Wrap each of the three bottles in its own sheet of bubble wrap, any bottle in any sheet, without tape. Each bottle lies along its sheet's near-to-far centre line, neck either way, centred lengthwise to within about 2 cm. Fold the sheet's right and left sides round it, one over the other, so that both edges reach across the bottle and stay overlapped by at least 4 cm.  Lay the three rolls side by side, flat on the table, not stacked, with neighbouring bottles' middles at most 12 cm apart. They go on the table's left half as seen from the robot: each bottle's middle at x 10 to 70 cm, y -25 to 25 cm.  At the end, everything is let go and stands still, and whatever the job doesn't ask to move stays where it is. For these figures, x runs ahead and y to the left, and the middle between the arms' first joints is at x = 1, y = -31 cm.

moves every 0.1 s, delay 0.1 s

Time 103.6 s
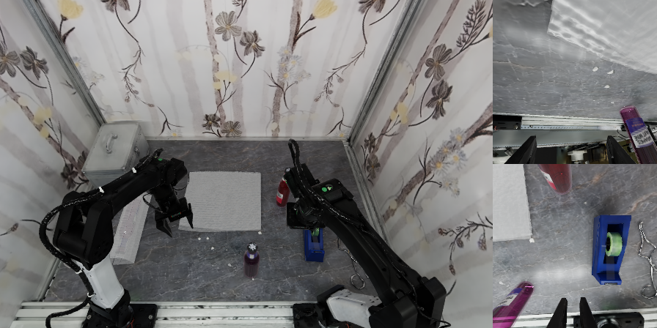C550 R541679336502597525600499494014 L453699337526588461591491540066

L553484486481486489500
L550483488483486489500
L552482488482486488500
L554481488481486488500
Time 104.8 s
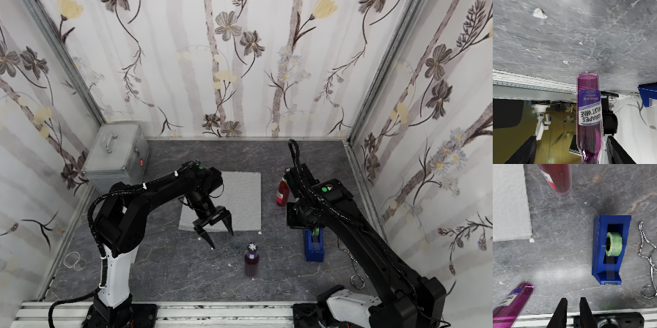C550 R541679336502597525600499494014 L485697329548565441578501563066

L528492493491495492500
L524492493491495492500
L521492494491495492500
L519492494491496493500
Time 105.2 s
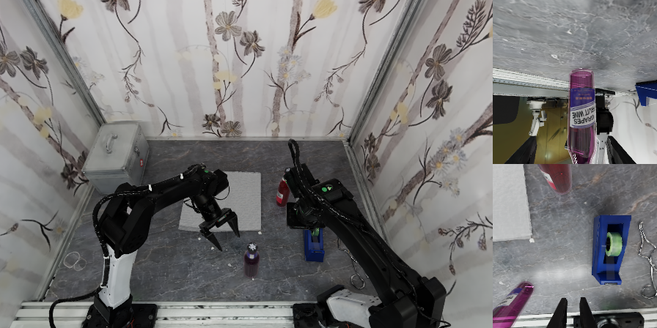C550 R541679336502597525600499494014 L489698328550562440576501564066

L519492493492496493500
L519493493492496493500
L517491493492496493500
L515489495493497493500
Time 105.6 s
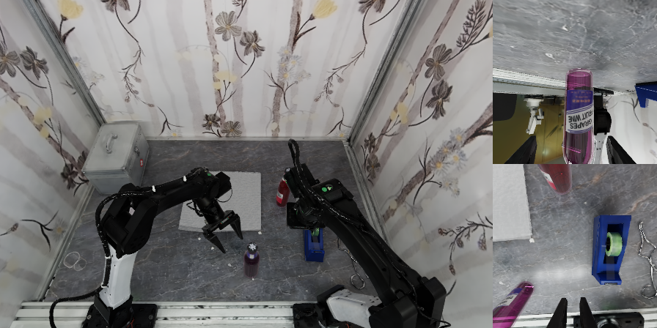C550 R541679336502597525600499494014 L492700326551561439575502566066

L513488496494497494500
L511488496494498494500
L510488496494498494500
L510488496494498494500
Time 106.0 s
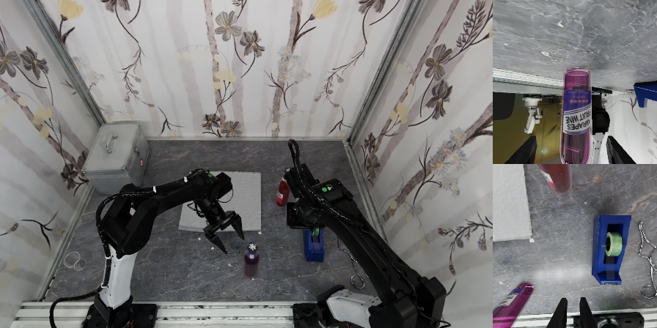C550 R541679336502597525600499494014 L493700326552560439575502566066

L510488496494498494500
L510488496494498494500
L510488496494498494500
L510488496494498494500
L509489497495499494500
L507491498496499495500
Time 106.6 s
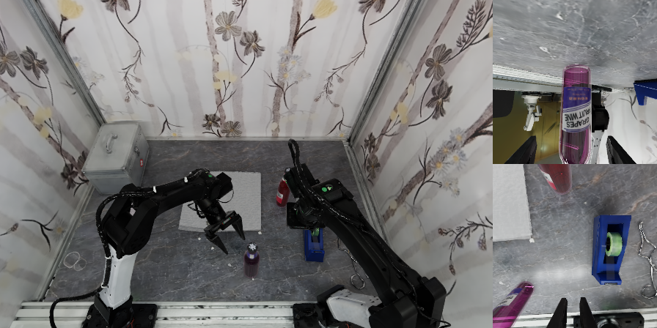C550 R541679336502597525600499494014 L494699325554557438574503567066

L505493500497499496500
L504494500498499497500
L503494500
L503495501
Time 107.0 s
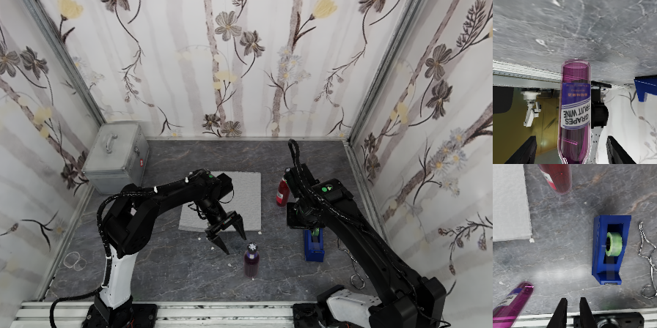C550 R541679336502597525600499494014 L494698325555555437574503567066

L503495501
L503495501
L503495501
L503495501
L502496501
L502497501
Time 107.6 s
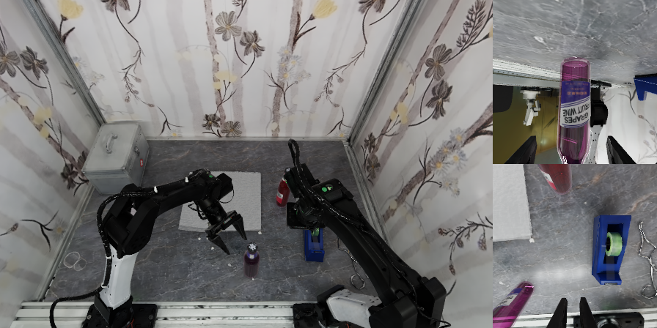C550 R541679336502597525600499494014 L495697325556554437574503568066

L501498501
L501498501
hold
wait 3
L508501491500500500528
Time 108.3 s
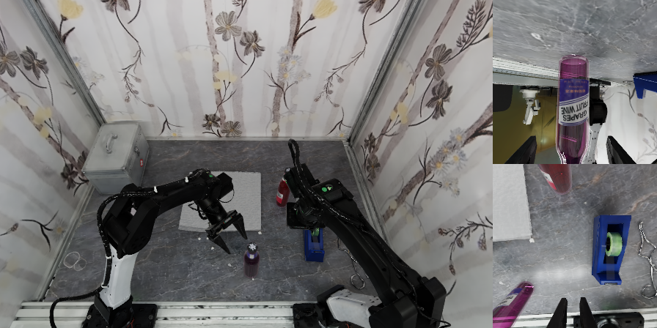C550 R541679336502597525600499494014 L495697325556554437574502568066

L517503482500500500528
L522505476500500500516
L522503476
L519497484502499498500
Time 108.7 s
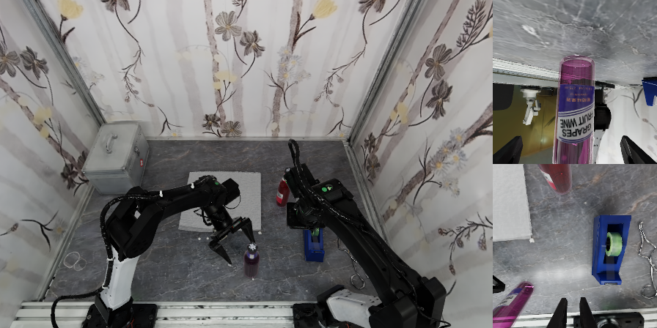C550 R541679336502597525600499494014 L501701318553554434575507566093

L512492494504498496500
L510489496504498496500
L508489495504498496500
L508490493503499497500
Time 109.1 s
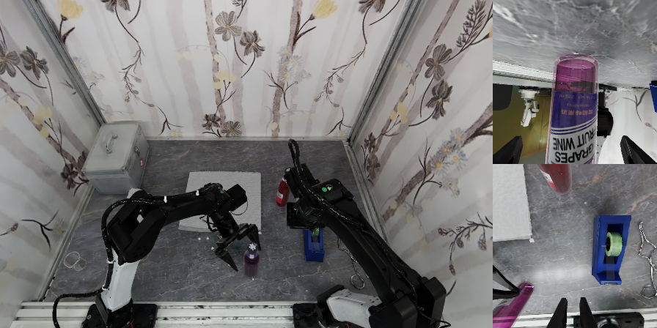C550 R541679336502597525600499494014 L504702316554554436574506567093

L508491491503499497500
L507491493503499497500
L506491494503499497500
L507490494504499496500
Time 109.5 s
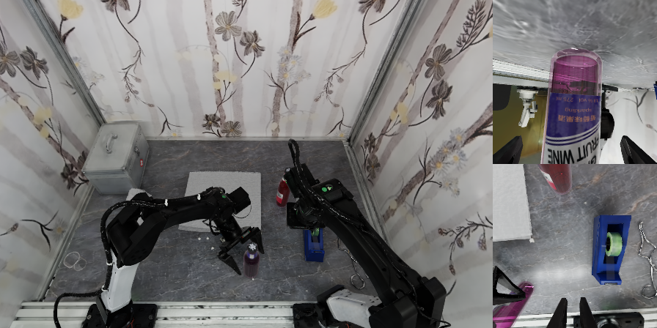C550 R541679336502597525600499494014 L507702313554554435574507567093

L505490495504500496500
L503490497504500496500
L501489500504500496500
L500490501503500497500
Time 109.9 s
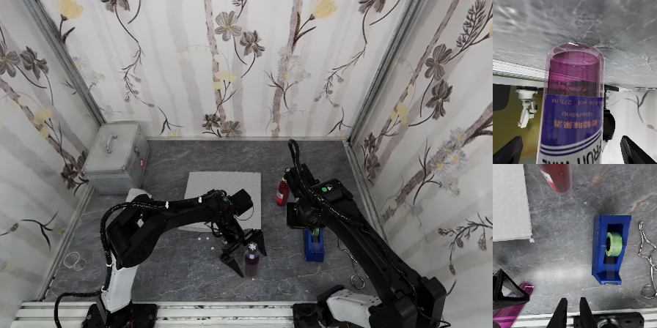C550 R541679336502597525600499494014 L508703312554554436574506567093

L500490500503500497500
L500490500503500497500
L500490500503500497500
L500490500503500497500
L500490500503500497500
L499490500503500497500
L499493500503500498500
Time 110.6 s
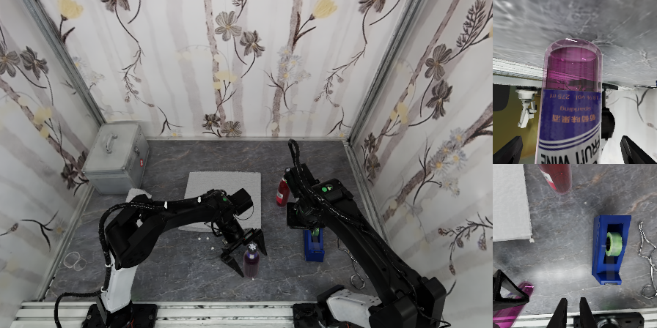C550 R541679336502597525600499494014 L508701312555554436574504567093

L499498500
L499502500
L499503500
L499503500
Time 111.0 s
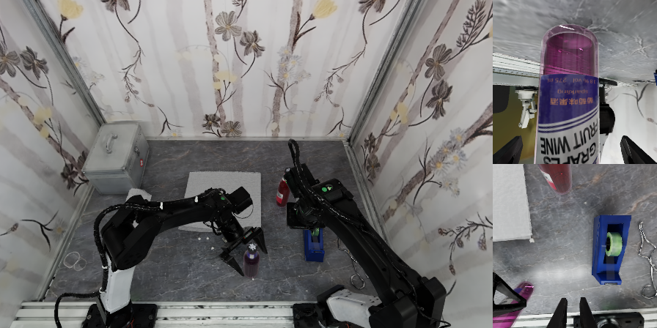C550 R541679336502597525600499494014 L508700312556554437574502567093

L499503500
L499503500
L499503500
L499503500
L499502500
L499502500
L499502500
L499502500
L499502500
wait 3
L500501501501500500460
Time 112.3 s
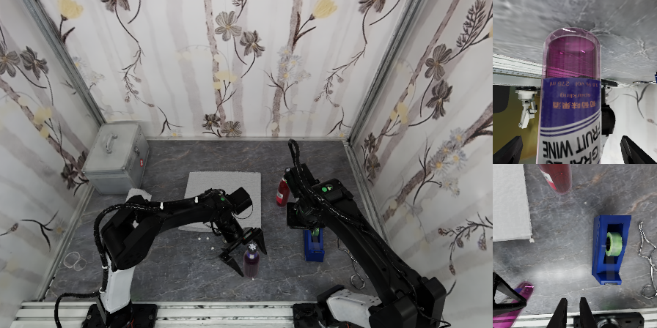C550 R541679336502597525600499494014 L508700312556554437574502568093

L500500501500500500460
L500500500500500500460
L500500500500500500480
L500500500500500500487
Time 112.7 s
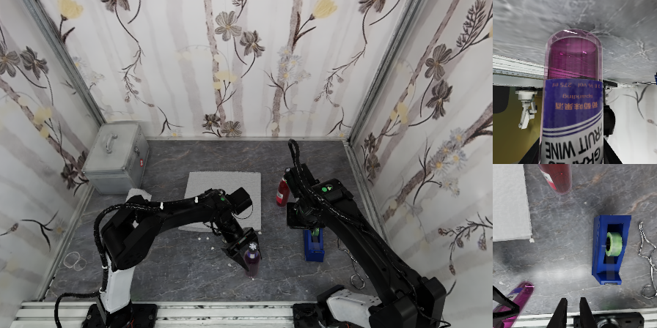C550 R541679336502597525600499494014 L508700312556554437574503568049

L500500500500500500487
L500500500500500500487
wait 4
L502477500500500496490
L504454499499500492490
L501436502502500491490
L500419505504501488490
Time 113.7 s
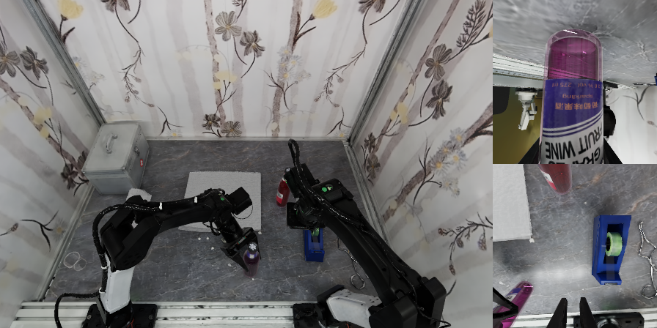C550 R541679336502597525600499494014 L507698312555556438574503568049

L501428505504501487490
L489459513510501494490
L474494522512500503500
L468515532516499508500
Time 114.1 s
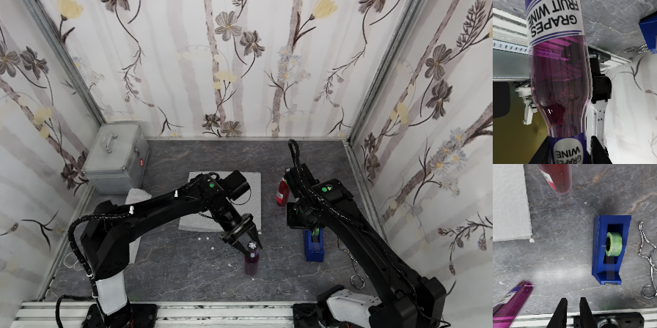C550 R541679336502597525600499494014 L507678313560554442574489566036

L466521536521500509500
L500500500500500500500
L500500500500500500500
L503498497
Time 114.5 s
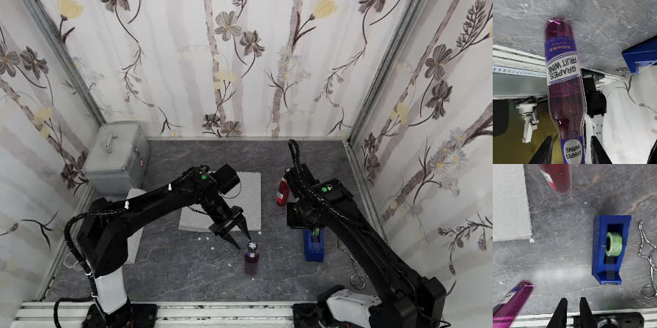C550 R541679336502597525600499494014 L501682320558564449574486566036

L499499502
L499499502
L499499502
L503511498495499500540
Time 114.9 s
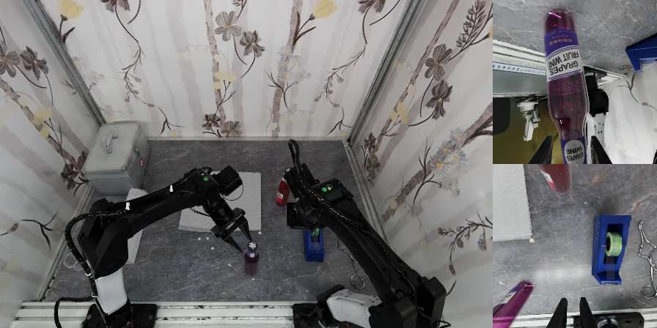C550 R541679336502597525600499494014 L502682319557564449574486566036

L508523494491499500540
L508521495492500500540
L512523495491500500520
L514524494490500499511
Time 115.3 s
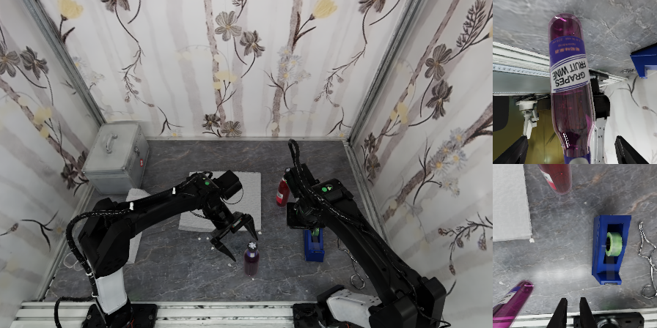C550 R541679336502597525600499494014 L502686318557562447573490567088

L513528493488500500500
L510523495490500500500
L510519497491500500500
L509516496492500500500
